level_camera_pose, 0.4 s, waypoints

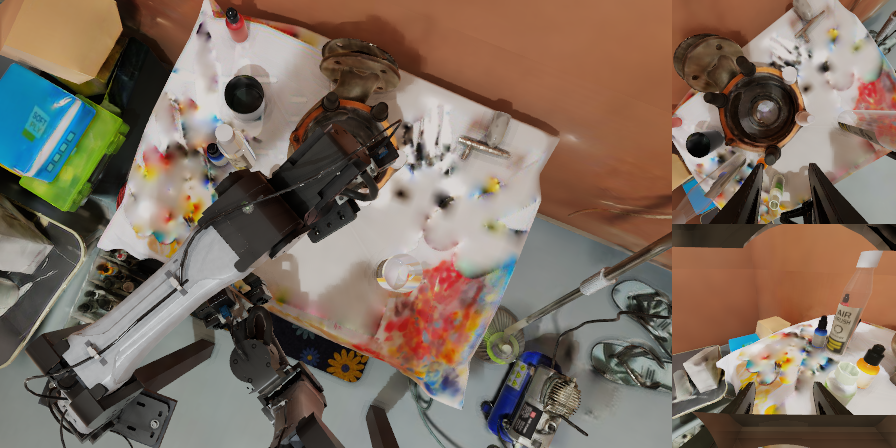R -185 901 26, -50 14 85, 86 -1 51, 58. L 1 766 125, 29 92 27, 52 8 -85, 44. Camera 972, 1 100 10, 100 -1 0
R454725256450514585586499551058 L500691281529592527552508415044

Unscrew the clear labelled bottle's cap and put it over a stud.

R454725257450514585586499551059 L462685297539591512515507401044
